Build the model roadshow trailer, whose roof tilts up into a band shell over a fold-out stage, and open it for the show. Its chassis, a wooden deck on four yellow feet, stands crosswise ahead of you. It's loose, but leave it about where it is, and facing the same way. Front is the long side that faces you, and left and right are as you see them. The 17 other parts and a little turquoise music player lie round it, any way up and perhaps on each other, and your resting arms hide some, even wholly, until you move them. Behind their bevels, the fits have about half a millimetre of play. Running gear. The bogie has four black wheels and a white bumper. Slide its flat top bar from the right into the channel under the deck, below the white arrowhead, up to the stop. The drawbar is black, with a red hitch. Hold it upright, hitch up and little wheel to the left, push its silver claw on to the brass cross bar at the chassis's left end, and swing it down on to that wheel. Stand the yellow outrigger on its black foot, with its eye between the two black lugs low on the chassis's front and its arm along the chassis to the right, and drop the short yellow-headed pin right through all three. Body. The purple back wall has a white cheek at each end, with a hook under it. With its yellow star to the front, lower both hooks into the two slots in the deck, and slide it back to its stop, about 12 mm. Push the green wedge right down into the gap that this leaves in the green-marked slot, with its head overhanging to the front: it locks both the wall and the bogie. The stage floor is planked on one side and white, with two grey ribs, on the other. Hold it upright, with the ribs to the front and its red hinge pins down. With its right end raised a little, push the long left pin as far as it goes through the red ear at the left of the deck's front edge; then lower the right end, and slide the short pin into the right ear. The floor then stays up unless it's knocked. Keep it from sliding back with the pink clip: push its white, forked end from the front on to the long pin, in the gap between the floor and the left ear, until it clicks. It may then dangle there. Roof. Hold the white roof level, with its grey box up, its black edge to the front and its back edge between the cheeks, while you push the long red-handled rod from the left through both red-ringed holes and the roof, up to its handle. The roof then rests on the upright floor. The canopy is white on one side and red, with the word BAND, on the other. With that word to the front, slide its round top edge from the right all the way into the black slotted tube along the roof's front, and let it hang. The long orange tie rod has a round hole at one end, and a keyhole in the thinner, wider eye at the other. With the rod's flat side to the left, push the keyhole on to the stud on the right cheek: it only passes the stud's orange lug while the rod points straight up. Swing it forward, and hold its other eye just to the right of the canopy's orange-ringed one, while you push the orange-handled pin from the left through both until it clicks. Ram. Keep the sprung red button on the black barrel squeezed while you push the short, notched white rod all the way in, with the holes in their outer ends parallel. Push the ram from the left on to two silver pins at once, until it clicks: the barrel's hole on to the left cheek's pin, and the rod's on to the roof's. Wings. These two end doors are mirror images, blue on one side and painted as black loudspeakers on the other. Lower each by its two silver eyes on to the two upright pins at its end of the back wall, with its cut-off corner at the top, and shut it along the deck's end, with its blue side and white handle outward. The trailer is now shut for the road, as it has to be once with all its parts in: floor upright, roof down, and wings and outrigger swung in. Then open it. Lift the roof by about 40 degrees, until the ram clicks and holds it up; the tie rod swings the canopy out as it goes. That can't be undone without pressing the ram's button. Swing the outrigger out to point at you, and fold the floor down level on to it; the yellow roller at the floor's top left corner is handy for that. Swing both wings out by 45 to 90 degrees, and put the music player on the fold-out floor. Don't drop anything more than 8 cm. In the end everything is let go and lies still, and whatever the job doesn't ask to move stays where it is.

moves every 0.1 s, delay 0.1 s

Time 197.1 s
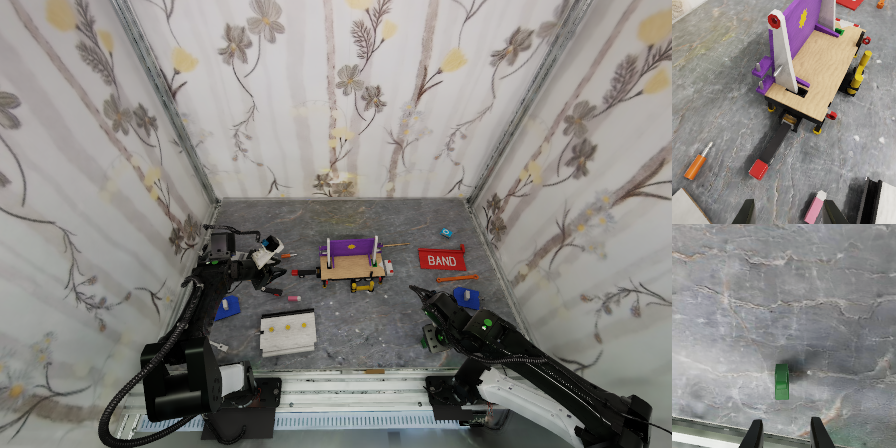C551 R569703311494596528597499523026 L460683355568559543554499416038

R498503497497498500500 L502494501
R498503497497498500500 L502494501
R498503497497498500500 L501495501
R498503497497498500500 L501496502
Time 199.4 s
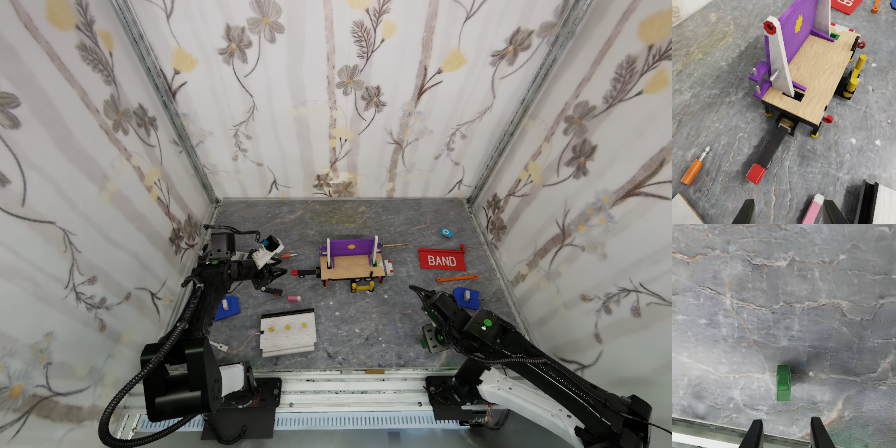C551 R569704311494596528597500523026 L461682355570558542553499415038

R497519502497499500500 L500497502
R496517504 L500497502
R495512503 L501497502
R495511503498498501500 L501497502
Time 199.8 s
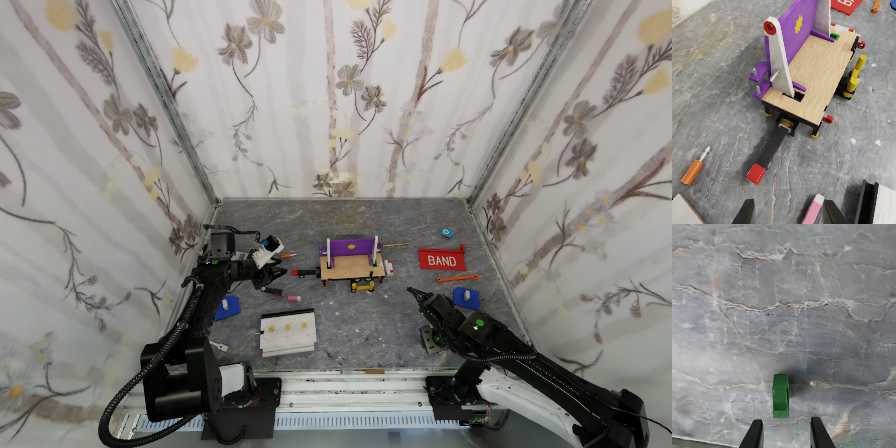C551 R569709312495596527597499522026 L461682355570558542553499415038

R495510502498498501500 L500497502
R496512501498498501500 L500497502
R497511500498498501500 L500497502
R497509500498498501500 L500497502
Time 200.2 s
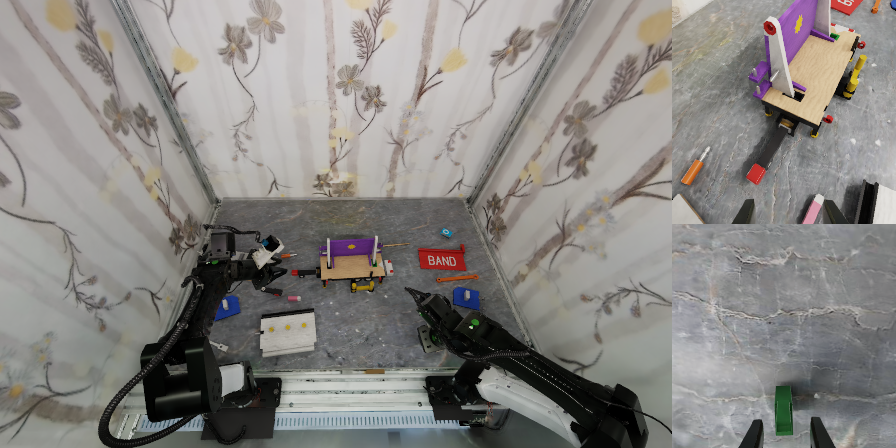C551 R569712313495596528598499522026 L461682355570558542553499415038

R497508500497498501500 L500497502
R498507499497498501500 L500497502
R498506498497498500500 L500497502
R498504497497497500500 L500497502
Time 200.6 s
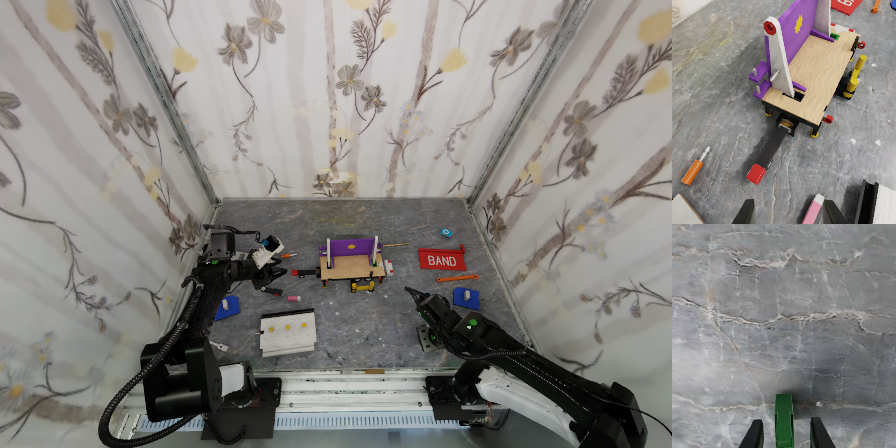C551 R569714314495596528598499522026 L461682355570558542553499415038

R498503497497497500500 L500497502
R499503497497498500500 L500497502
R498503497497497500500 L500498501
R498503497497497500500
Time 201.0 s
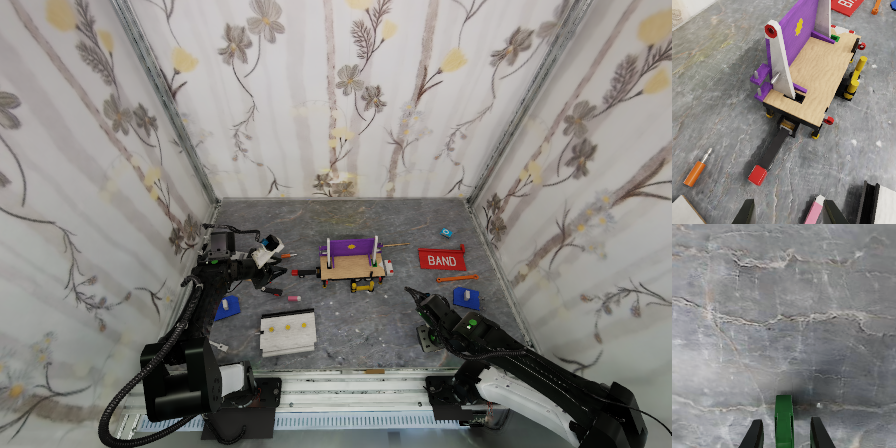C551 R569714314494596528598499522026 L461681355570558543552500415038

R498503497497497500500
R498503497497498500500
R498503497497498500500
R499503498498498501500
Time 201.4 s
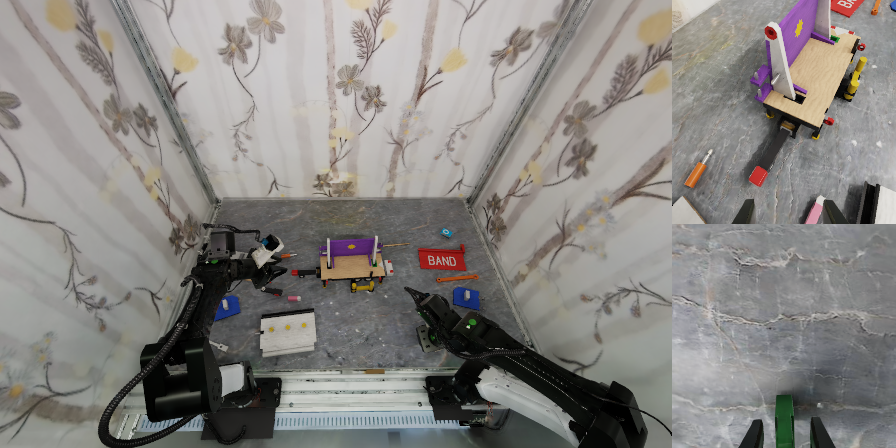C551 R568714313495596527598499522026 L461681355570557543552500415038

R499502498
R499502498
R499503497
R499503497
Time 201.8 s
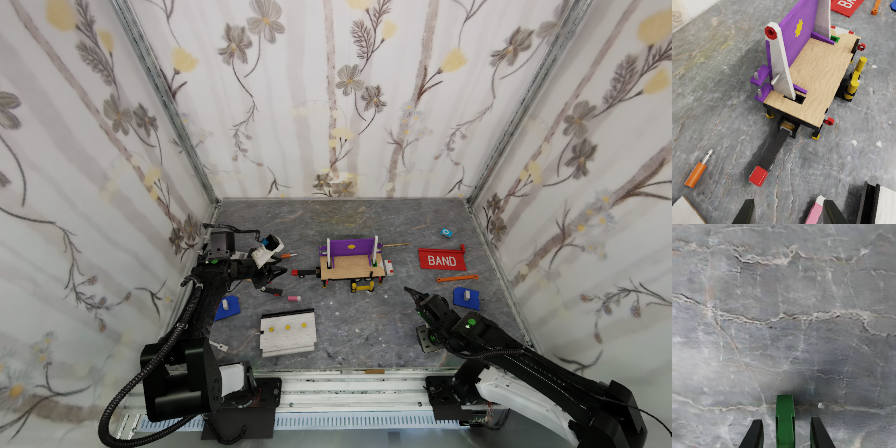C551 R568714313494596526597499523026 L461681355570557543552500415038

R499503497
R499502497
R500502498
R500502498
R500502497
R499502497
R500502497
R500503497
R500503497
R500503497
R500503497
R500503497
R500503497
R499502497
R499502498
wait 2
R500500500499499500485
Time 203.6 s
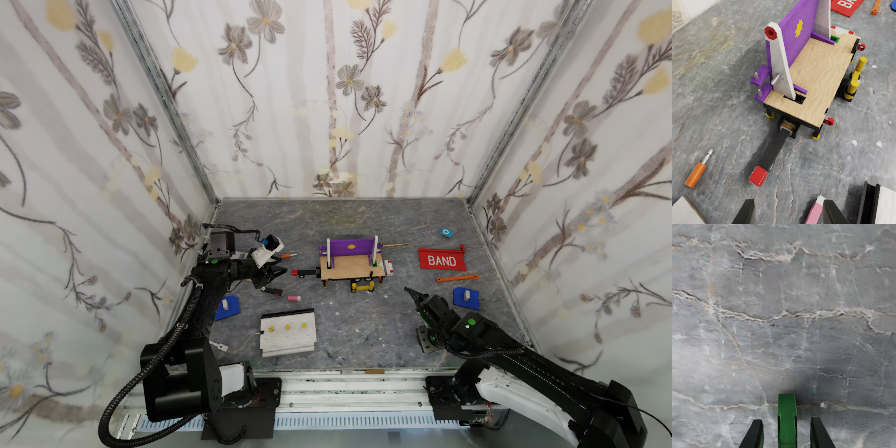C551 R568715313494596526597500524026 L461681355570557543552500415038

R500500500499499500485
R500500500500500500491
hold
hold
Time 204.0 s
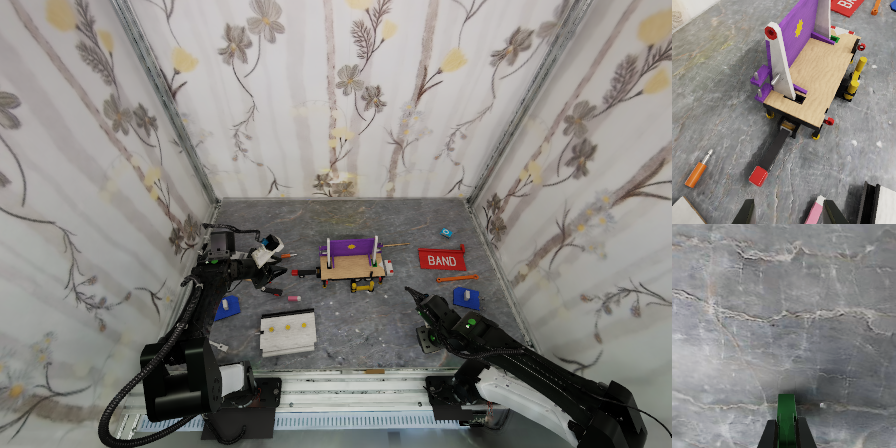C551 R568715313493596526597500524011 L461681355570557543552500415038

hold
hold
R500500500500500500490
R500500500500500500490
R500500500500500500492
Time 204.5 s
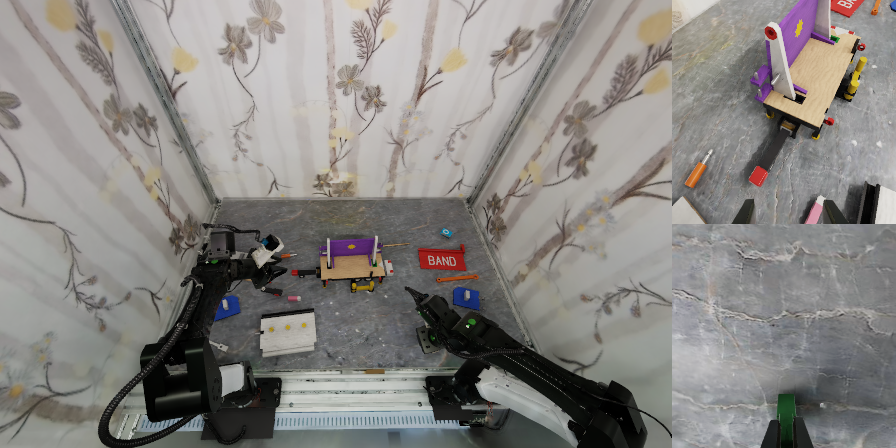C551 R568715313493596526597500524008 L461681355570557543552500415038

R500500500500500500493
R500500500500500500493
R500497500
R500495500
R500485500
R500475500
R500470500
R500471500
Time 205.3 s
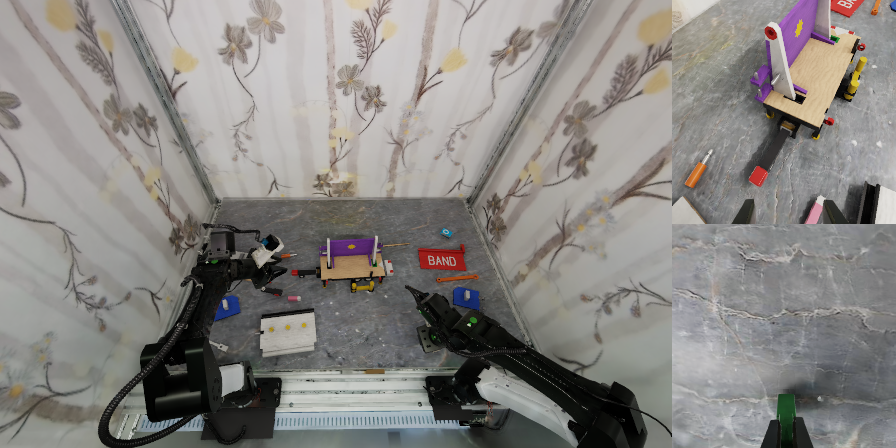C551 R568711313494596526597500524008 L461681355570557543552500415038

R503482497
R503490496
R503495496
R501494498
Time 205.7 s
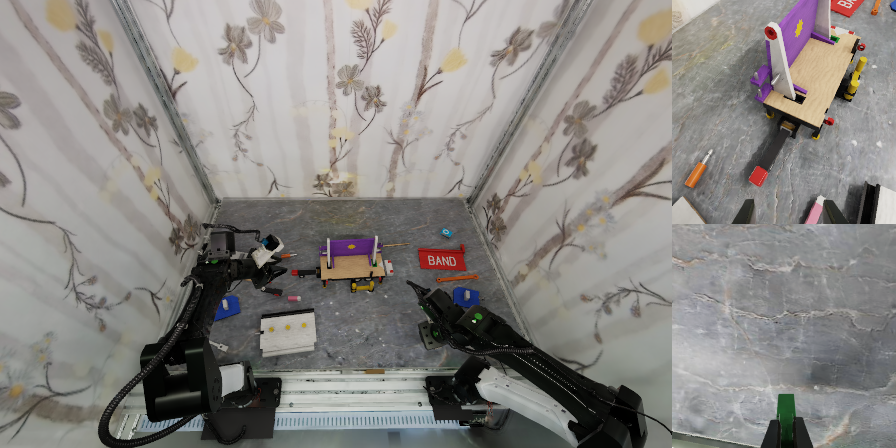C551 R568707313494597525597500524008 L461681355570557543552500415038

R500494499
R500494500
R500494501
R500494501
R499494501
R499494500
R499494500
R500494501
R500494501
R500494501
R499494500
R499494500
R499494500
R500494501
R500494501
R500494501
R499494500
R499494500
R499494500
R500494501
R500494501
R487481515499505510493 L507491503490496493500
R475468529498509519493 L513482505480492485500
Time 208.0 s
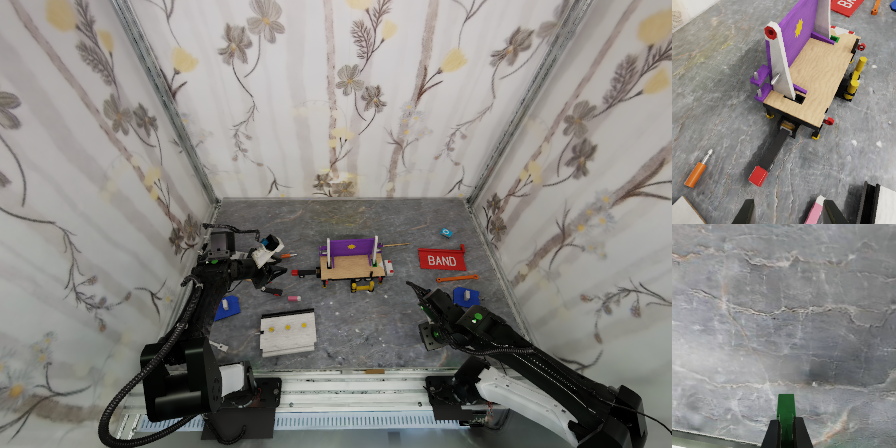C551 R568707313494597524597500524008 L461681355570557543552499415038

R461453545498514530493 L519471508470488478500
R450448552498513536493 L523464509465486473500
R444446554498513540493 L525462508461485470495
R442444554498514542493 L525464507458484469495
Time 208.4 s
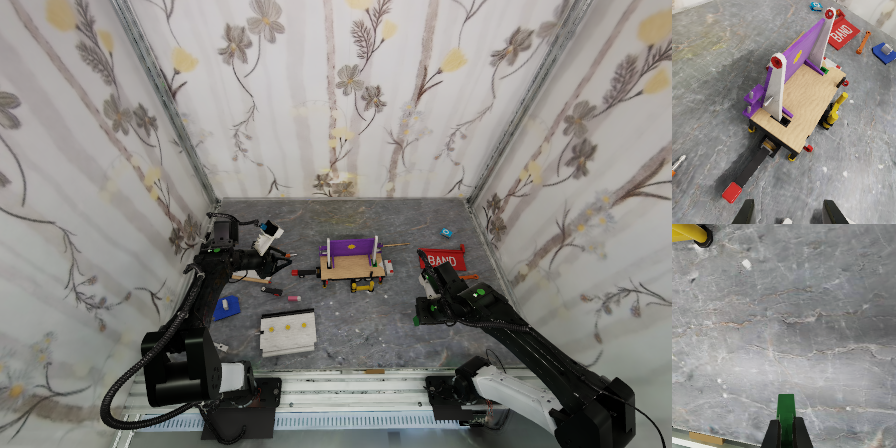C551 R558694328472593523596528504008 L466673359578552536558465427036

R441440554499516543493 L526464507457483469500
R442438555498517544493 L526462508457483469500
R442436556498517544493 L527460511458483469500
R443434557498518545493 L527458515460483469500
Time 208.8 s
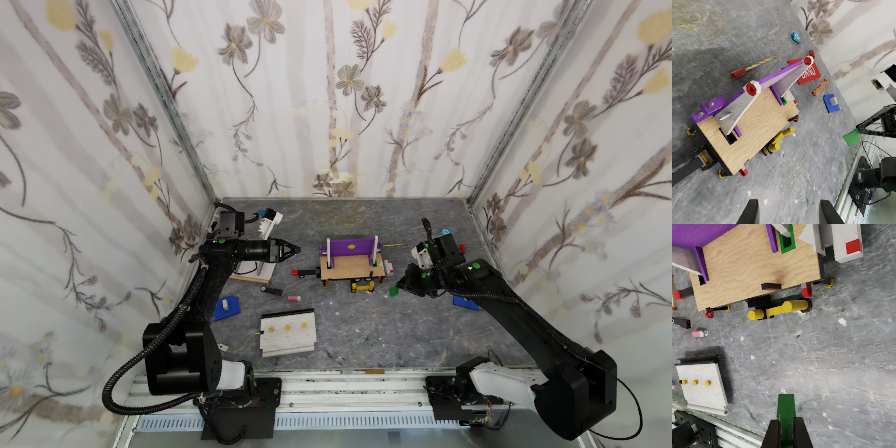C551 R544682342446580527581558489008 L473665360585543531552428455034

R444431559498518545493 L529456518460483469500
R445428560498518546493 L530455519461483469500
R445424562499518546493 L532456521461482468494
R445421561500518546493 L533458521461482468494
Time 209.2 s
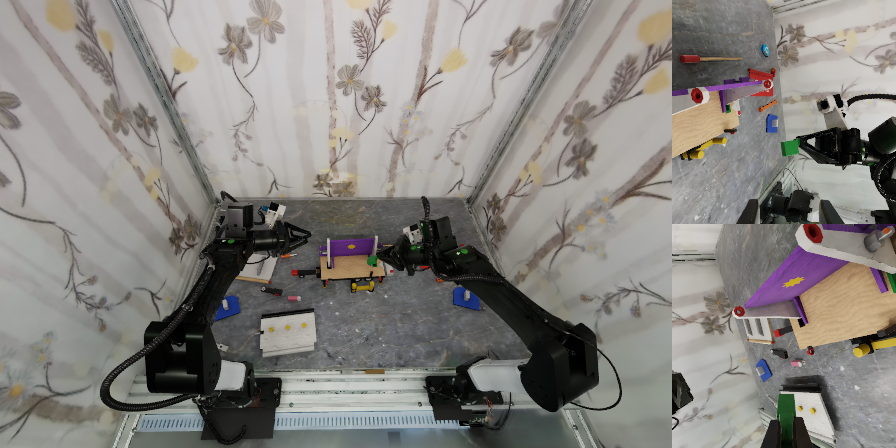C551 R530668360427557538549582470008 L482655364591529530532405495032

R452425553501516541493 L537463525467483473495
R461429546503514537493 L540467529473484477500
R477444531504511526493 L531478528482487485500
R488458520505507517493 L520483526491488490500
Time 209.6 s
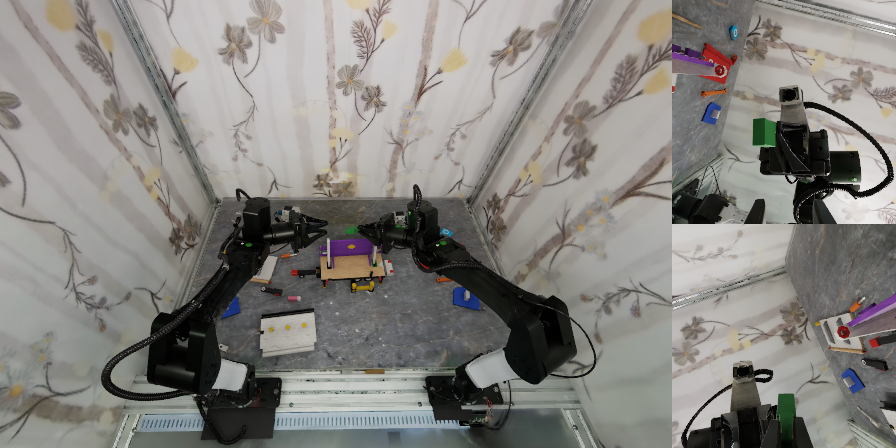C551 R515654375418530549510592461008 L497649368593518532506406534027

R495468511505504510493 L507481521498490494500
R497474508505502507493 L501480517502492496500
R497478507505501505493 L500482513504494497500
R497480506505501504493 L500485511504495498500
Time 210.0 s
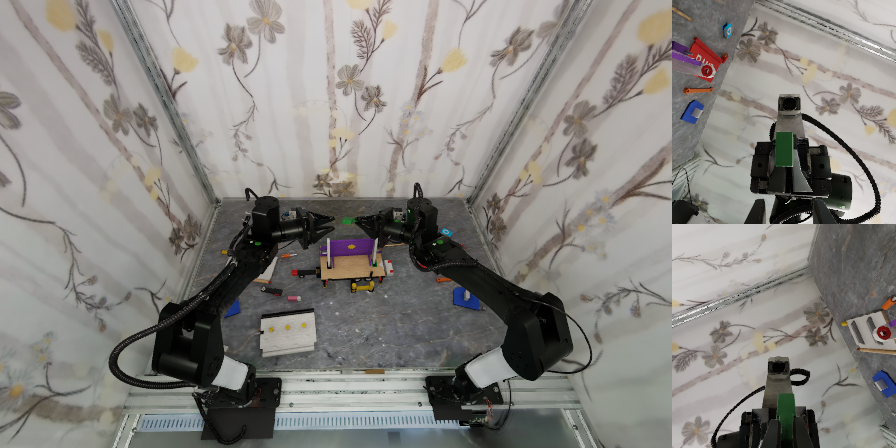C551 R515651376418526551504592460008 L499648371592516535502408539027

R497481506506501504493 L500487510504495499500
R497481506506501503493 L500488510503495499500
R497482506506501503493 L500488510503496499500
R497483505505501503493 L501488509503496499500
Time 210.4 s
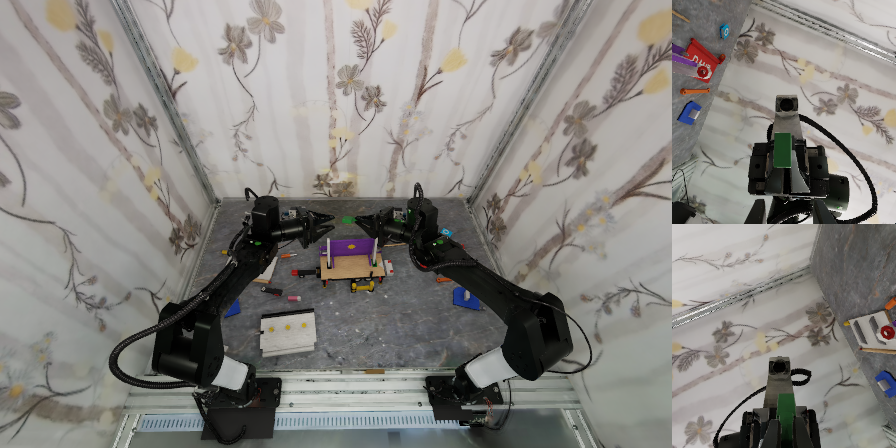C551 R515650376418525551503592461008 L499648371592516536501408539027

R497483505505500503493 L501488509504496499500
R497483505505500503493 L500488509504496499500
R497483505505500503493 L501488509504496499500
R497483505505500503493 L501488509504496499500
R497483505505500503493 L501488509504496499500
R497484504505500503493 L501488509504496499500
R498489503504500502493 L501488509504496499500
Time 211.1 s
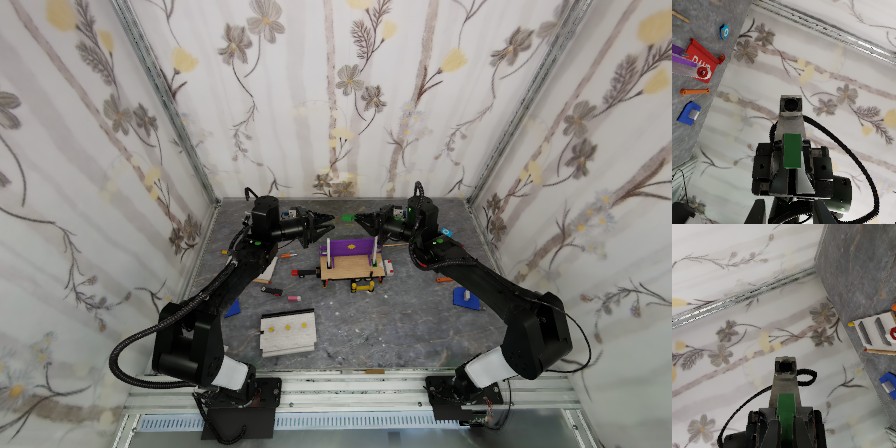C551 R514647377418522552502593463008 L499647371592515536500408538027

R499495501 L500489507503497499500
L500492505502498499500
L500497503
hold
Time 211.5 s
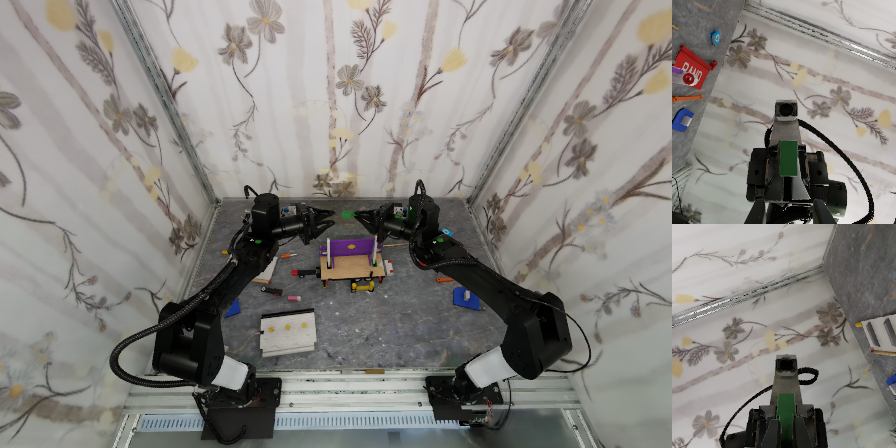C551 R514646378417520552501594465008 L499645373591514538499407536027

hold
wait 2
L506500503
L511501505
L513501505
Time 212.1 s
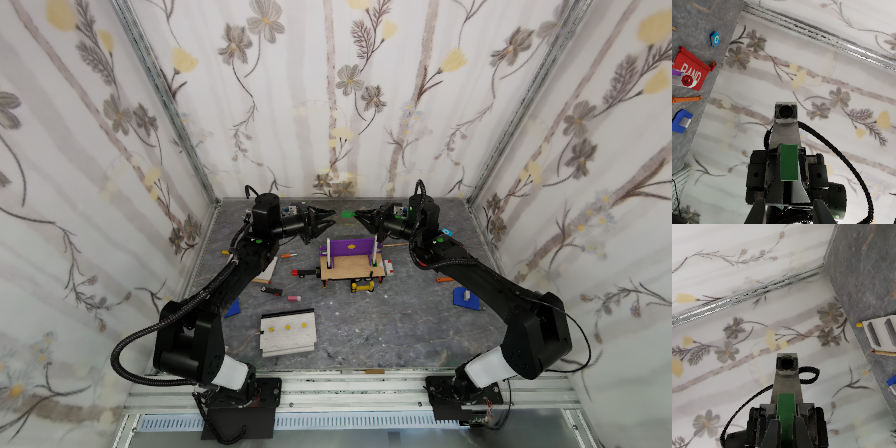C551 R514646378417520553501594465008 L501645374591514539499407536027

L511501506
L508500505
L507500506
L507500505
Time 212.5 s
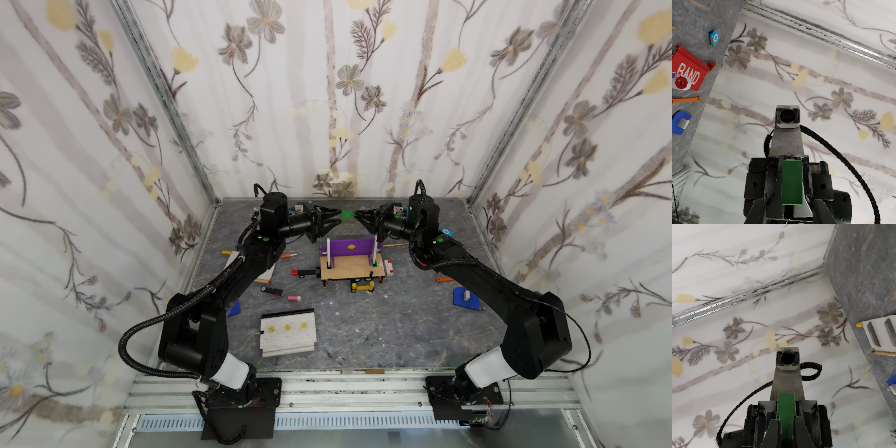C551 R514646378417520553501594465008 L504646375591514538499407536027

L506500504
L506500504
L505499503
L503499503
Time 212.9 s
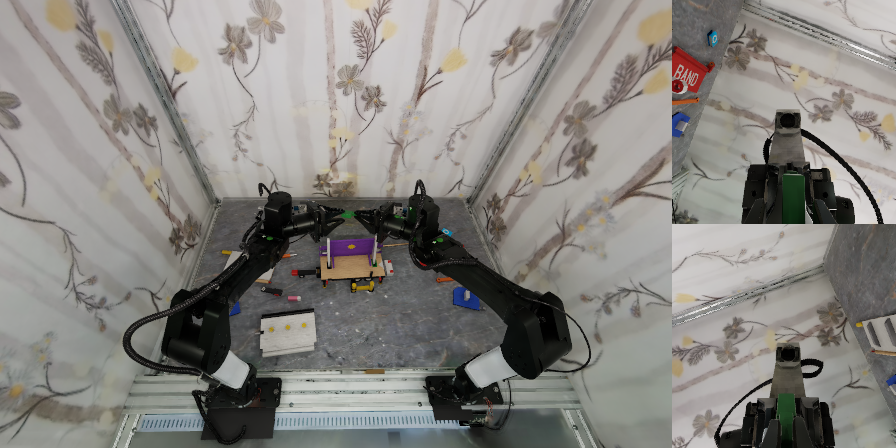C551 R514646378417520552501594465008 L506646376591514538499407536027

L501499502
hold
hold
hold
L500499500500499500487
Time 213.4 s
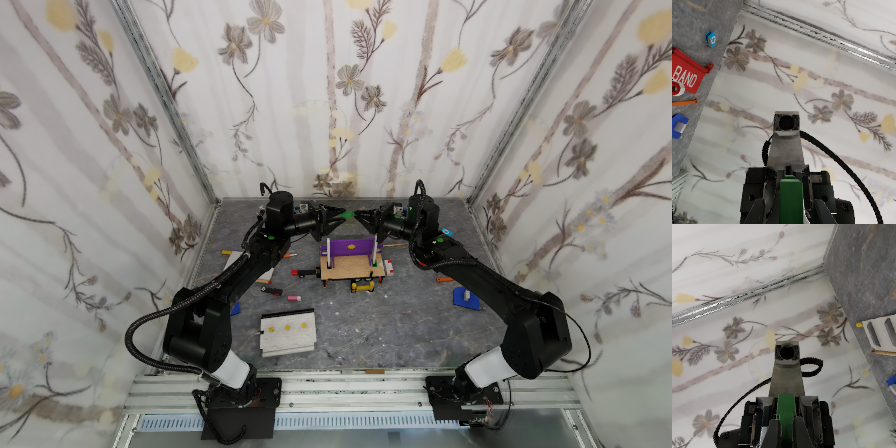C551 R514646378417520552501594465008 L507646377591514539499407536027

L500500500500499500487
L500500500500500500479
L500500499500500500485
L500500499500500500489
